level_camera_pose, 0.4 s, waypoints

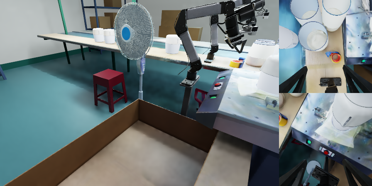R 589 183 887, 48 88 0, -12 7 -99, 92. L 968 111 1327, 38 88 -27, -57 0 -82, 92. Camera 421, 0 49 87, 100 -1 0
R647546472548588500488507401092 L742528582538588473443500418092

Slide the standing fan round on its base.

R645559506546582533535517408092
